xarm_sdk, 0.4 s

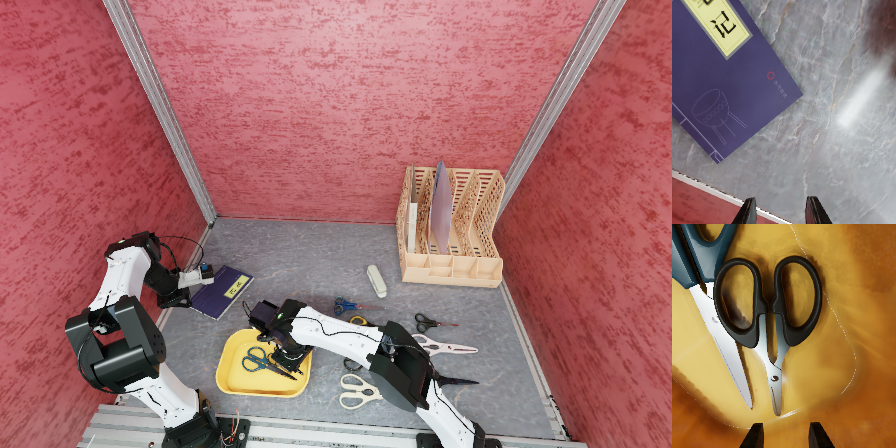R 170 110 52, -2 4 -100, 87 -50 -4, 24. L 285 435 129, 7 -15 -99, -86 -51 1, 29. Camera -86 -17 862, 69 5 -72, 7 -100 0
right.set_servo_cartesian([169.8, 109.9, 51.8, -177.9, -1.5, 59.9])
right.set_gripper_position(224)
left.set_servo_cartesian([285.4, 435.0, 128.8, 179.1, -9.6, -59.4])
left.set_gripper_position(268)

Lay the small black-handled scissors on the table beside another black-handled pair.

right.set_servo_cartesian([172.3, 121.9, 29.5, -176.1, -3.7, 60.9])
right.set_gripper_position(217)
left.set_servo_cartesian([285.3, 434.9, 129.0, 179.2, -9.5, -59.5])
left.set_gripper_position(273)
